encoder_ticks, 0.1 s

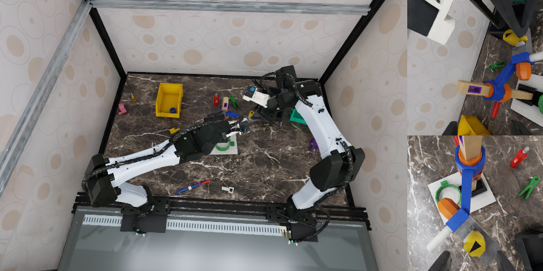R joints 18 96 98 -69 -24 -49, 342 -129 243, 20 49 -85, 94 -35 2, 43. L joints -62 78 66 -19 -33 42, 278 -3 293, 83 -37 -42, -54 -32 -78, 50. Camera -156 48 978, 46 3 -89, 5 -100 0
2252,3145,3158,1259,1780,1496,43,1342,2933,2804,1834,1674,2526,50

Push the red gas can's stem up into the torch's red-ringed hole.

2231,3132,3204,1202,1771,1479,43,1422,2850,2762,1829,1815,2475,51
